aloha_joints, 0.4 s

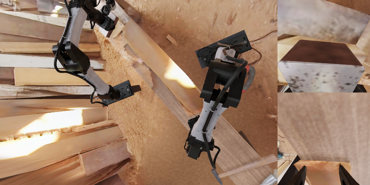R joints 143 111 79 -63 0 -40, -270 -112 54, 5 -6 -100, -5 100 -6, 54. L joints -19 125 99 -68 0 37, 383 179 49, -5 4 -100, -83 -56 2, 62. Camera -65 -190 898, 3 38 -93, -35 -86 -36
[-0.340, 2.183, 1.734, -1.188, -0.006, 0.641, 0.67, 2.498, 1.934, 1.382, -1.099, -0.005, -0.693, 0.59]

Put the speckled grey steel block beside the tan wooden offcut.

[-0.336, 2.175, 1.705, -1.141, 0.006, 0.646, 0.22, 2.505, 1.886, 1.460, -1.161, 0.001, -0.686, 0.60]
